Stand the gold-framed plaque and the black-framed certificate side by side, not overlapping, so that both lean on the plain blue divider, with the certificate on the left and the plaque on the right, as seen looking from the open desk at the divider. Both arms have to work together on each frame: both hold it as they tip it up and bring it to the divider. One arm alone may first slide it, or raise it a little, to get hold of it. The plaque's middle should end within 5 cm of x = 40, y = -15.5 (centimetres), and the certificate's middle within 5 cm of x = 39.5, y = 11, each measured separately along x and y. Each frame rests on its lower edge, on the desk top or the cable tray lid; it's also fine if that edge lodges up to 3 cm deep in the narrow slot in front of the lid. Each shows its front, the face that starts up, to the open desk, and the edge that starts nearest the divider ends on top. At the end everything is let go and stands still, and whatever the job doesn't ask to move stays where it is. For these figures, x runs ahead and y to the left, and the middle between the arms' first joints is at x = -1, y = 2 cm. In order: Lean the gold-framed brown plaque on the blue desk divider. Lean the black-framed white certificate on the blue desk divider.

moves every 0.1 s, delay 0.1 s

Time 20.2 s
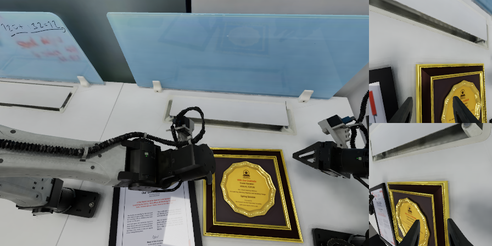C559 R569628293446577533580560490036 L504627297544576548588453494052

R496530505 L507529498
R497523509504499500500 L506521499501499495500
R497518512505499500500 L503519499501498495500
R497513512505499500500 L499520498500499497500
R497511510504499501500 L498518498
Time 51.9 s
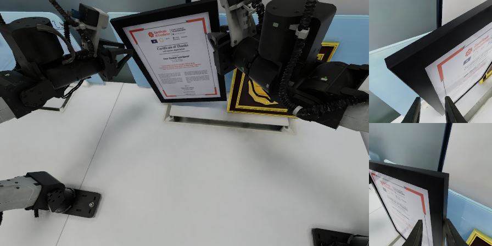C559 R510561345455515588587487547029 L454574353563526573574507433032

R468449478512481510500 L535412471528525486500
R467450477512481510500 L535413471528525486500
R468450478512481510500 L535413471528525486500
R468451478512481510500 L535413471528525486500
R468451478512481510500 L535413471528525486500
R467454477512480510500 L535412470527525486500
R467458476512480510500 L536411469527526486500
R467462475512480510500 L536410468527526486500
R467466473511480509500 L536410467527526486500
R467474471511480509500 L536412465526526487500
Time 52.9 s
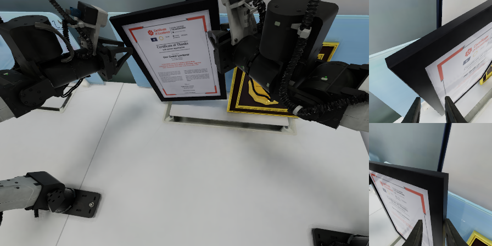C559 R510560345455513588588487547029 L454573353563525573574508433032

R467478469510480508500 L537414463526526487500
R467481468510480508500 L537415461526526486500
R467480466510479508500 L538415460526526486500
R467478465510479509500 L539420458527526486500
R467474465511479509500 L539426457527526485500
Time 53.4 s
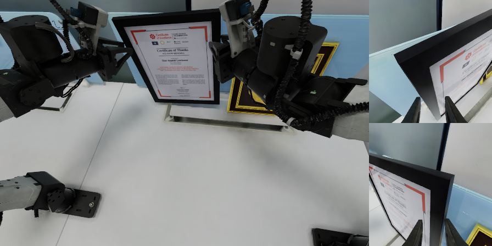C559 R511568345455514588588487546029 L454573353563526573574508433032

R466467465512479511500 L539430456526526485500
R465459465514479512500 L538436455525526486500
R464448467515480514500 L537438458523526487500
R464448467514480513500 L537438459522526488500
R464449467513480512500 L537438461521526488500
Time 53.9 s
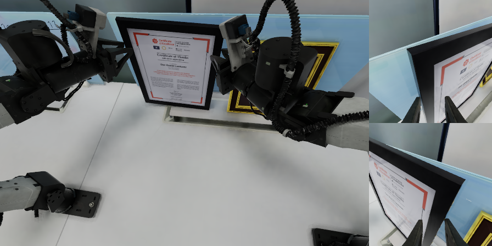C559 R512575343455516588587487547029 L455572351564521574574510434032

R464449467513480511500 L536439461521526489500
R463448467513480511500 L536439461521526489500
R463449468512480511500 L536439461520526489500
R463449468512480511500 L536440461520526489500
R463449467512479511500 L536440461520526489500
R465451468512479511500 L538444461520526489500
R466453468512479511500 L540449461520526489500
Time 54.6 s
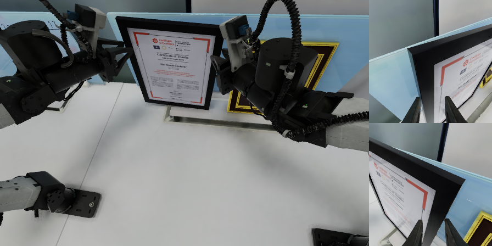C559 R512575343455516588587487547029 L455571351564520574574510434032

R468456468512479510500 L541454462519525490500
R469458469511479510500 L543458462518526490500
R469462472509479509500 L544463464515526492500
R470465475508479507500 L545468468512527493500
R470468480505479507500 L546471473509527494500
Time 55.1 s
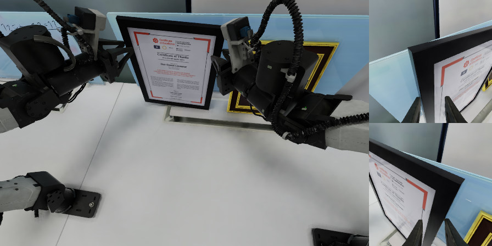C559 R512575343455514588588487546029 L456571352563516576575511435032

R469471484503479507500 L546475477506527495500
R468472491501479506500 L546475482503527496500
R467472497498479506500 L546473487501527496500
R465473502497479507500 L545470491499527495500
R463473503496478508500 L544466492499527494500
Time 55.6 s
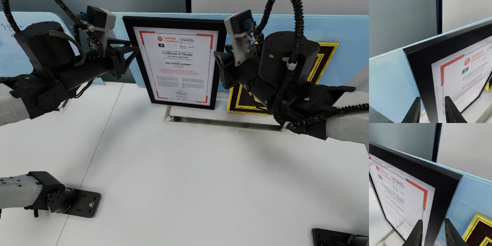C559 R515575349456518588588489546029 L458576358562522575575510435032

R462474501496478508500 L544463492500527493500
R462475500496478508500 L544463491500527493500
R462475497497479508500 L543464490501527492500
R461476495498479508500 L543464489501526492500
R462476493499480507500 L542465486502525491500
